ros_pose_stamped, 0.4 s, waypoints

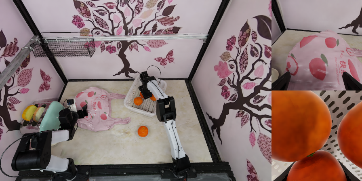R 547 -141 40, 27 9 -96, -86 -43 -28, 69. L 387 324 128, 95 0 -32, 2 -100 6, 94. Camera -120 -63 913, 63 -1 -77, -2 -100 -1
right_pose: {position: {x: 0.5475, y: -0.1410, z: 0.0403}, orientation: {x: -0.841, y: 0.522, z: -0.093, w: 0.108}}
right_gripper: {position: 0.0693}
left_pose: {position: {x: 0.3869, y: 0.3235, z: 0.1277}, orientation: {x: 0.811, y: 0.028, z: 0.584, w: 0.020}}
left_gripper: {position: 0.0940}

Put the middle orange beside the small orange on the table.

right_pose: {position: {x: 0.4887, y: -0.1490, z: 0.1549}, orientation: {x: -0.854, y: 0.499, z: -0.093, w: 0.115}}
right_gripper: {position: 0.0294}
left_pose: {position: {x: 0.3870, y: 0.3235, z: 0.1279}, orientation: {x: 0.811, y: 0.028, z: 0.584, w: 0.020}}
